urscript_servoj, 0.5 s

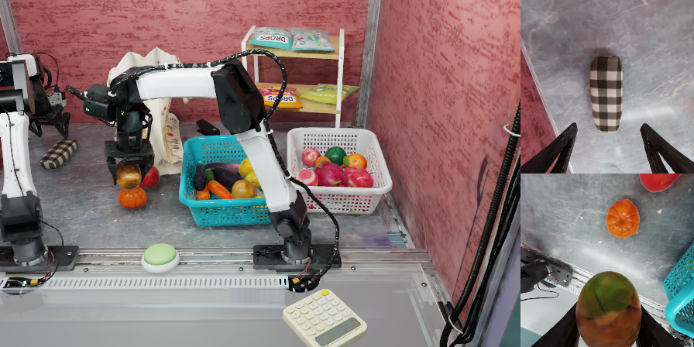R joints 72 113 106 -72 -2 49, 128 94 152, 4 17 -98, 39 -91 -14, 58. L joints 15 132 120 -67 6 24, 484 411 95, 21 -5 -98, -18 -98 1, 85. Camera -861 -207 761, 86 -1 -52, -1 -100 0
servoj([1.2511, 1.9754, 1.8414, -1.2612, -0.0298, 0.8540]) # right
rq_move(102) # right
servoj([0.2662, 2.2957, 2.0957, -1.1660, 0.0968, 0.4256]) # left
rq_move(31) # left

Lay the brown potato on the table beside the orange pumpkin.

servoj([1.2882, 2.0900, 1.6986, -1.0018, -0.0206, 0.8799]) # right
rq_move(117) # right
rq_move(32) # left
